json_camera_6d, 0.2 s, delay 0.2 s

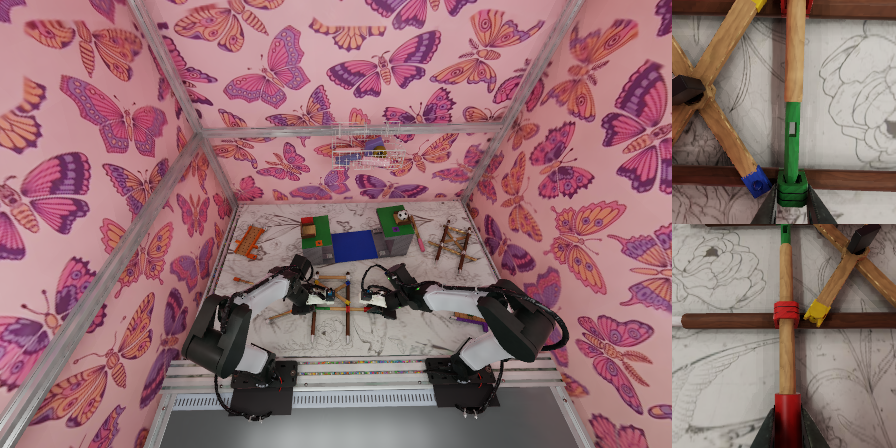R 121 304 863, -66 47 59, 3 -77 64, 16. L -82 299 864, 36 61 71, -2 77 -64, 19. Camera 886, -1 -64 -77
{"right": {"position": [0.121, 0.304, 0.863], "rotation": [-0.748, -0.442, -0.496, 0.028, -0.766, 0.642], "gripper": 0.016}, "left": {"position": [-0.082, 0.299, 0.864], "rotation": [0.934, -0.213, -0.286, -0.022, 0.766, -0.642], "gripper": 0.019}}

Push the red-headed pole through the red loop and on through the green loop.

{"right": {"position": [0.115, 0.303, 0.863], "rotation": [-0.748, -0.441, -0.495, 0.031, -0.769, 0.638], "gripper": 0.000}, "left": {"position": [-0.081, 0.299, 0.862], "rotation": [0.932, -0.207, -0.296, -0.034, 0.765, -0.643], "gripper": 0.015}}
